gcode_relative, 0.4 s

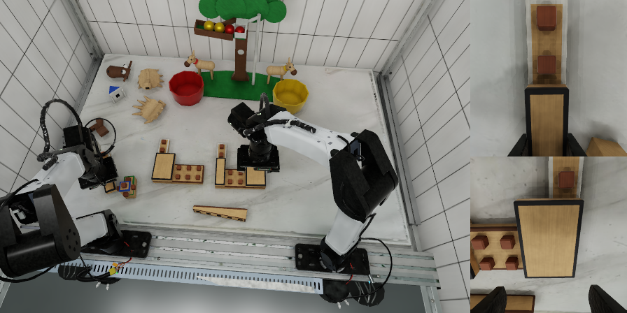R 229 -82 83, 1 1 -100, 5 -100 -1, 70. L 190 377 34, 25 10 -96, 44 -90 2, 31. Camera -147 -41 847, 48 3 -88, 7 -100 1

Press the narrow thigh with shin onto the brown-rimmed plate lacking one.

T1 G91 G1 X0.0 Y0.0 Z0.0 A0.0 B0.0 C0.0 S68.9
T2 G91 G1 X0.3 Y0.0 Z-6.6 A0.0 B0.0 C0.0 S0.0
